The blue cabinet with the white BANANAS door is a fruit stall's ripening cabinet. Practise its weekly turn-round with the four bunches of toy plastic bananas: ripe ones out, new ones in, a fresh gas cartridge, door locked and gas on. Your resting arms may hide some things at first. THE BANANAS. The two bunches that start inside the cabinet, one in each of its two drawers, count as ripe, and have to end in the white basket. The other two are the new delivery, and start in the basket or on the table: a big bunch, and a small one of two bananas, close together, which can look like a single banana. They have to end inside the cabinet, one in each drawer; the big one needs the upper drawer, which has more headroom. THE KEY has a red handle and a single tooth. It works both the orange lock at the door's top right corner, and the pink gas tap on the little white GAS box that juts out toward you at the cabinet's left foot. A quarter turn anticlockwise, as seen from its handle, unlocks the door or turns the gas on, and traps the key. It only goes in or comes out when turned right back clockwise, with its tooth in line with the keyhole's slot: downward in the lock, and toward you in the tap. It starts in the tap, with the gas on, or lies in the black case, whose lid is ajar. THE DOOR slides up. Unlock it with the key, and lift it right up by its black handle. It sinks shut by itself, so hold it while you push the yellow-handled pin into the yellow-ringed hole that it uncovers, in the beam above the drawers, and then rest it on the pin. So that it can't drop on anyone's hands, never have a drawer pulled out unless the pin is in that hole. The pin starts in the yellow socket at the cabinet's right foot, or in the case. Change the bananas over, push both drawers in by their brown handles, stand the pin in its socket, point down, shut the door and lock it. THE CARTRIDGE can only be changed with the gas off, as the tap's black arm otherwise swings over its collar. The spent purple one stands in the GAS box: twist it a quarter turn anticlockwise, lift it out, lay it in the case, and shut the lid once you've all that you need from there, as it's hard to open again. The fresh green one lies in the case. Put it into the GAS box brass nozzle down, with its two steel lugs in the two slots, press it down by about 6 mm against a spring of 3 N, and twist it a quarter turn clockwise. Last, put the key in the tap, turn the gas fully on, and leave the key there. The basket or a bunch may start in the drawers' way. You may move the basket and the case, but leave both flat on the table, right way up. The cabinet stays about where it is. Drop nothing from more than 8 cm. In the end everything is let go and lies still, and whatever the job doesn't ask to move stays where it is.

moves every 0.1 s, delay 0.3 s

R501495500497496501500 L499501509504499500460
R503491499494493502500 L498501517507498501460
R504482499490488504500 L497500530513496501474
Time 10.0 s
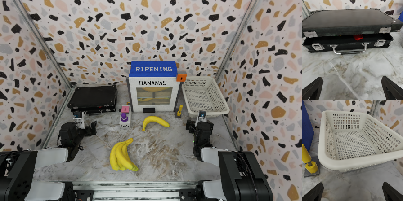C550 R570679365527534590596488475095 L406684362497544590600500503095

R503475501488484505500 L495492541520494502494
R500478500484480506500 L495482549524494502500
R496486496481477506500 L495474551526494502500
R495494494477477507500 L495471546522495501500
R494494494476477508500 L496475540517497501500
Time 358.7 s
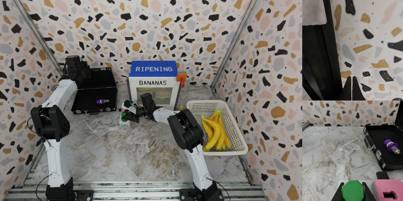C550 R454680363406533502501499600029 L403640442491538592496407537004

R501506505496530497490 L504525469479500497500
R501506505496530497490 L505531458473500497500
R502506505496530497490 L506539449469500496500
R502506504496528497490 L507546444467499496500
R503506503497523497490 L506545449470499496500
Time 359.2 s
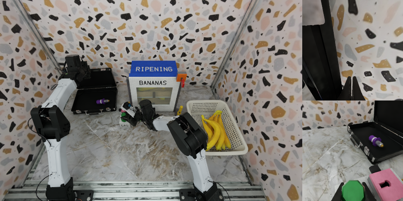C550 R453680365411534530531498595029 L403641440491543590496409542004

R503506503497522498490 L506551450472499496500
R503505502497522498490 L505556450474499496500
R503505502498520498490 L505551453477499497500
R503505502498521497490 L505541456482499497500
R503504502497521498490 L505527460488499498500
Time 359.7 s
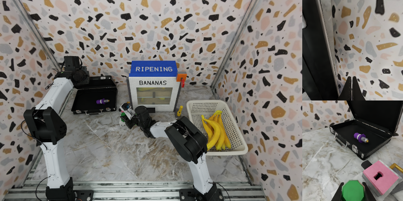C550 R452680368423534553557499582029 L404650426493563577495422563004

R503504502497519498490 L504514464493498498500
R504504501497519498490 L504511469496498498500
R504503502497520499490 L504514473497498498500
R504503502496518499490 L504514476497498498500
R504503502496518499490 L504515479497499498500
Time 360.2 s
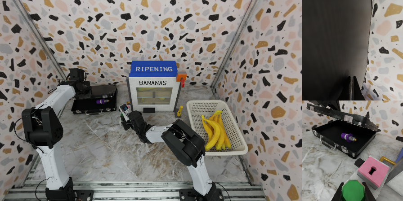C550 R452680369437534570574498568029 L405671411494579561494439579004

R504503502496517499490 L504512484498499499500
R503502501497516499490 L504507486499499499500
R503502501497513499490 L503502489
R503502501497512499490 L503499491501498499500
R503502501497510499490 L503498492501498499500
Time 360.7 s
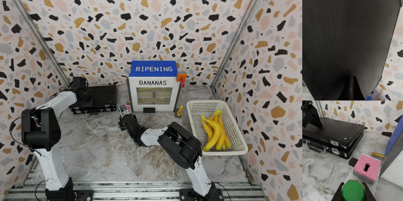C550 R453680371455534583588498548029 L406683403495584554493445584004

R503502500497509498490 L503496493
R502501500497508498490 L503498492499499499500
R502501500497508498490 L503501490
R502501500497508498490 L503504489497499499500
R502501500497507499490 L503505489497499499500
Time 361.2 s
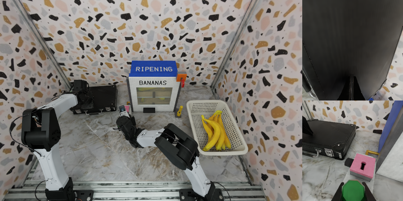C550 R454680372467534588593499536029 L406686402495583555493445583004

R503501500497513499490 L503505488497499499500
R503500500497518499490 L503505488496499499500
R504500500498523499490 L503505487496499499500
R505501500498525499490 L503506486495499499500
R505501500498522500490 L503505486495499499500
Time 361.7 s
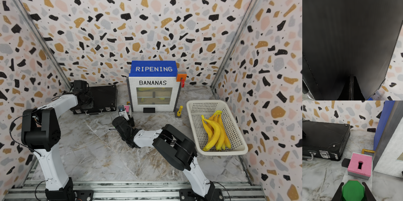C550 R455680373478535591597498525029 L406686402495582556493443582004

R505501500498519501490 L503505486495499499500
R505501500497512502490 L503505486495499499500
R504501500497506502490 L503505486495499499500
R503501499497502502490 L503505486495499499500
R502501499498502502490 L503505486495499499500
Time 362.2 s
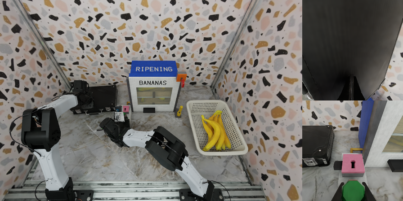C550 R456680375504534594600495497029 L406686403495582557493443582004

R502501499498502502490 L503505486495499499500
R502501499498502502490 L503505488495499499500
R502501500498502502490 L503504491496499499500
R502501499498502502490 L503504493496500500500
R502501499498502502490 L503504493496500500500
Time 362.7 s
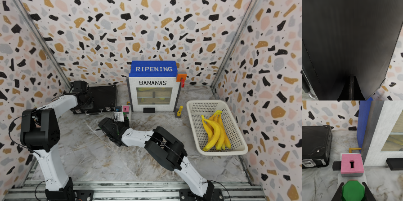C550 R457680375506535594600496495029 L406686402495582556492443582004

R502501499498501502490 L503504493496500500500
R502501499 L503504493496500500500
R502501499 L503504493496500500500
R502501499 L503504493496500500500
R502501499 L503504493496500500500
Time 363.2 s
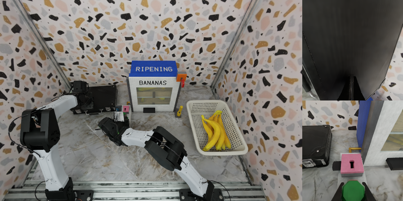C550 R457680375506535593600496495029 L406686401495583556491444582004

R502501499 L502504493496500500500
R502501499 L502504494497500500500
R502501499 L501504496
R502501499 L500504497
L500504497
L500504497
L500504497
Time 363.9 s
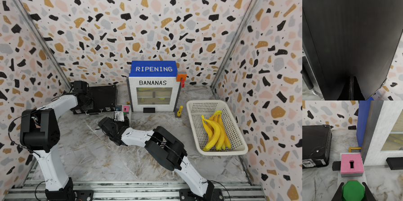C550 R457680375506536593600496494029 L406686400495583555491445583004

L500504497
L500504497
L500504497
L500504497
L500504497
L500504497
R501500499500501502518 L501490492
R500500499500501502518 L501475487
R501500499500501501517 L501474488
R498495501 L504461492503503502540
R496492502502498499500 L507449498509506503540
R496490503503497498500 L509443502511507504537
R495490503503497498500 L514447506514513507517
R495489503503497498500 L517455509516517510509
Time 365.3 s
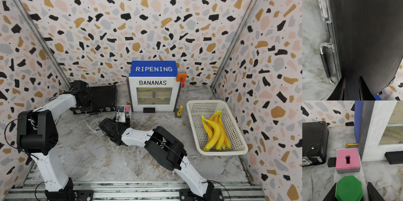C550 R458683374509539592600499491046 L408685392495589546492454588033

R495488503503497498500 L520462511517521512500
R495488503503498498500 L521465513518522513500
R494482490504498498500 L521462517520522513500
R493476476504498498500 L520459520521522513500
R493475477504497498500 L513460522520516510500
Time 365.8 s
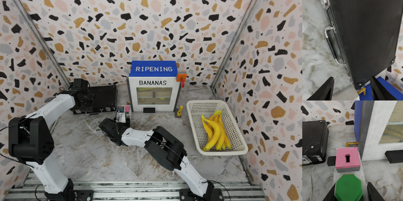C550 R458684374508540591600499491046 L415676385498588548511453587060

R499468472506495499500 L513459522521517510500
R505461471507492500500 L515460520521518511500
R513462482510486502500 L520460518521521512500
R514464497512481505500 L523457518522522512500
R510467507514476507500 L524455519523523512500
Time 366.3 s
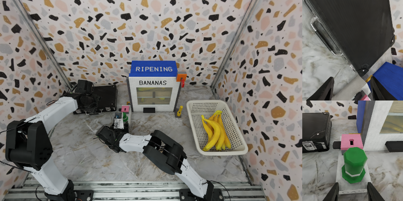C550 R458687363506542590600496495046 L422673383501585553538450578060

R505466513515474509500 L523455518523523512500
R502462515517472511500 L525455518524523512500
R499457513518470512500 L526455517524523511500
R498454512519469512500 L527455517525523511500
R499453511520469512500 L527453518525522511500
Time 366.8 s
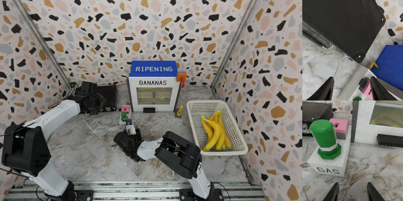C550 R470692357490543590599494514046 L431670381506581558564452560060

R499453510522468511500 L528452517526522511500
R500453508523468511500 L529451517527522511500
R496452506523471510500 L528452516527521511500
R493453504523474509500 L528451516528521511500
R488456502522480506500 L528450517528520511500
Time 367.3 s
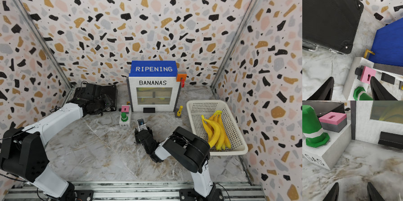C550 R479695358461539583591502541046 L440666380513576564584458534060

R487461500520485504500 L528449516528520511500
R488466501518490502500 L528448516529520510500
R491468502517493501500 L527448515529520510500
R494471504516496500500 L527448514529520510500
R496472504515497500500 L529446514529520510500
